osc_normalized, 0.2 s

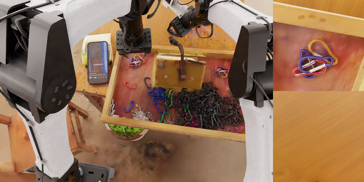R 577 -12 14, 36 52 -77, 82 -58 -1, 35. L 400 103 67, 7 2 -100, 18 -98 -1, 52. Camera 62 7 558, 38 14 -91, 16 -98 -8

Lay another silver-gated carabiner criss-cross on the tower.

[-0.039, -0.010, 0.103, 0.022, -0.018, 0.021, 0.26, 0.000, 0.000, 0.000, 0.000, 0.000, 0.000, -0.09]
